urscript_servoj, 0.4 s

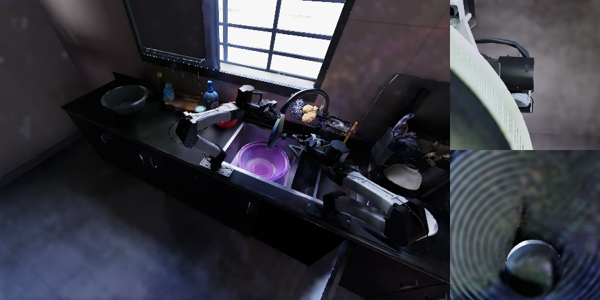R joints 49 38 18 21 -26 91, 134 -45 460, 27 96 2, 0 2 -100, 65. L joints -28 53 47 2 62 -88, 158 53 552, -1 -100 -3, 2 -3 100, 8. Camera -573 -56 1068, 61 33 -73, 47 -88 -1
servoj([0.8497, 0.6559, 0.3217, 0.3597, -0.4526, 1.5842]) # right
rq_move(74) # right
servoj([-0.4965, 0.9192, 0.8195, 0.0352, 1.0824, -1.5365]) # left
rq_move(233) # left

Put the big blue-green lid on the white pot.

servoj([0.9708, 0.8598, 0.3615, 0.5327, -0.2690, 1.5962]) # right
rq_move(76) # right
servoj([-0.5043, 0.9271, 0.8239, 0.0415, 1.0571, -1.5323]) # left
rq_move(255) # left
